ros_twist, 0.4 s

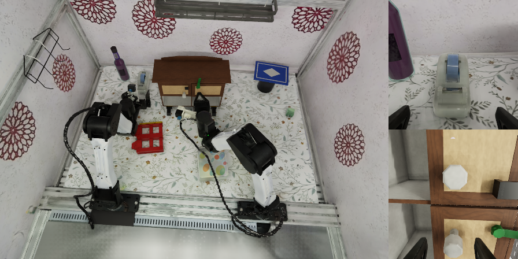R 453 -22 138, 98 18 -6, 6 0 100, 50. L 543 289 45, 99 -3 -14, -3 -100 0, 91. Camera -122 -21 935, 46 1 -89, 5 -100 1

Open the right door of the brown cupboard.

right_twist: {linear: {x: -0.001, y: 0.002, z: -0.001}, angular: {x: 0.00, y: 0.01, z: -0.01}}
right_gripper: {position: 0.040}
left_twist: {linear: {x: 0.000, y: 0.000, z: 0.000}, angular: {x: 0.00, y: 0.00, z: 0.00}}
left_gripper: {position: 0.092}
